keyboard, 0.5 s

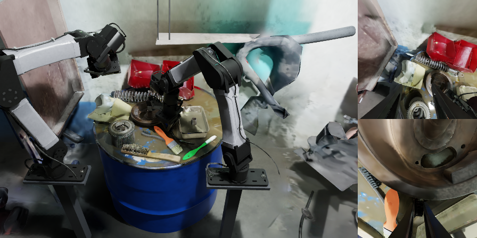R -45 771 871, -9 99 7, 61 0 80, 20. L -272 540 930, -11 70 71, 97 -8 24, 59. Camera 790, 0 64 77, 100 0 0

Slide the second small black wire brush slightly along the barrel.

R> w1 x4
